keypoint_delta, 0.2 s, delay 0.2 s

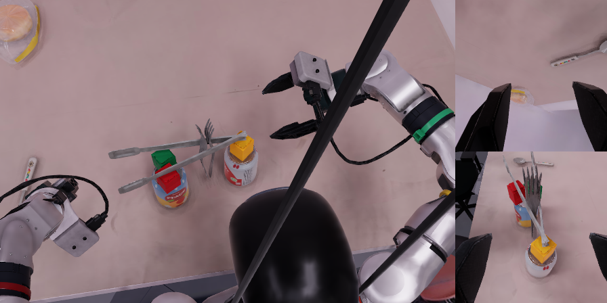R 74 670 452, -88 47 -9, -11 -1 99, 83. L -283 756 345, -16 79 59, -76 28 -59, 52. Camera 906, 0 87 49, 100 0 0

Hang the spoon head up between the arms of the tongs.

R500500500501500496500500505 L451537485483490507510510490
